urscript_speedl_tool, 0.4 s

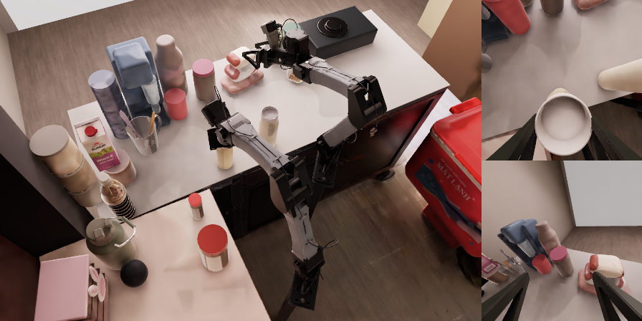R 44 920 1038, -86 18 48, 51 29 81, 92. L -49 1049 739, -7 87 48, 98 -2 17, 67. Camera 1209, 0 85 53, 100 0 0

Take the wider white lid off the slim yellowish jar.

speedl(in_tool([0.000, 0.000, 0.000, 0.00, 0.00, 0.00]), a=5) # right
rq_move(0) # right
speedl(in_tool([0.014, -0.129, -0.093, 0.13, 0.26, -0.02]), a=5) # left
rq_move(83) # left
